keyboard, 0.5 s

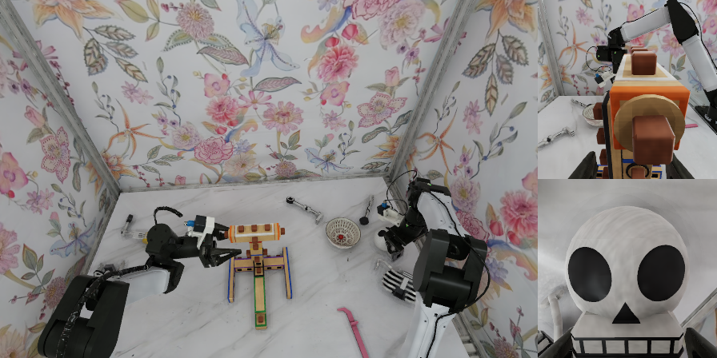R 400 798 472, 0 100 0, 87 0 50, 81. L -99 643 393, 100 -5 6, 6 0 -100, 54. Camera 866, -2 72 70, 100 2 0

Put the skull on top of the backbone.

R> f15 x1 L> x1
